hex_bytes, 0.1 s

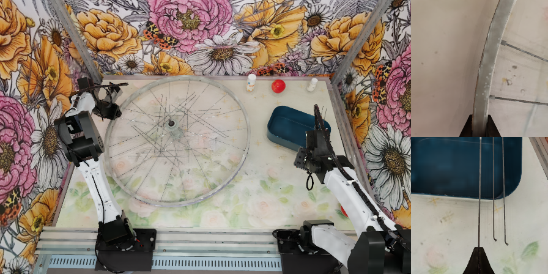R 363 817 385, 22 85 49, 92 -1 -39, 1. L -395 908 654, 26 88 39, 92 -9 -39, 12. Camera 928, 0 86 51, 100 1 0

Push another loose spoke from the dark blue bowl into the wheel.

7F88087DD7FD8087F9FFF800800800800800800EA7
